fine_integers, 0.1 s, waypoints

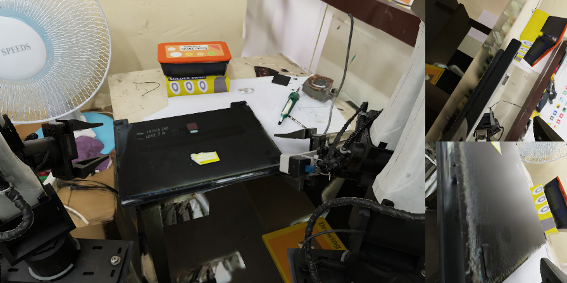R 256 -140 5, 45 84 -30, 56 -1 83, 78. L 228 234 45, 72 -61 -32, 50 14 86, 64. Camera -196 0 439, 74 1 -67, 3 -100 3
25570,-14038,512,-12235,-22018,-18460,7816,22791,23374,4545,15159,11648,2953,6376

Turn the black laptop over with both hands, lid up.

24850,-12435,503,-11442,-22018,-18299,7854,22792,23362,4544,15272,11672,2933,6302
